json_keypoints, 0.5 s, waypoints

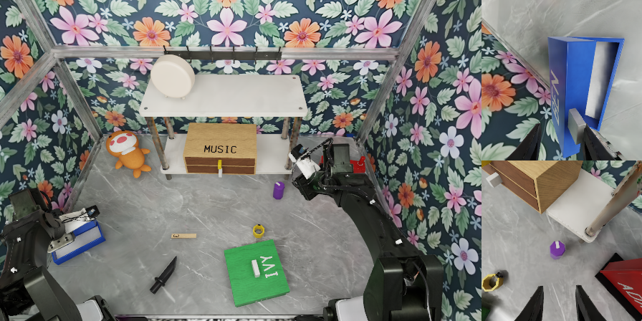R 376 -232 189, 59 36 -73, 60 -80 9, 33. L 245 478 113, 40 28 -87, -72 -48 -49, 42. Camera -130 -44 883, 64 -1 -76, 0 -100 1
{"right": {"points": [305.6, -274.5, 276.6, 360.4, -210.7, 187.0, 391.8, -252.8, 191.8]}, "left": {"points": [196.6, 444.3, 218.0, 222.6, 462.7, 98.2, 267.4, 492.7, 128.5]}}

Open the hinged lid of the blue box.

{"right": {"points": [283.2, -212.9, 262.9, 299.2, -136.8, 167.6, 346.3, -163.0, 169.8]}, "left": {"points": [247.7, 478.1, 239.0, 257.1, 484.3, 115.6, 305.6, 516.9, 136.5]}}
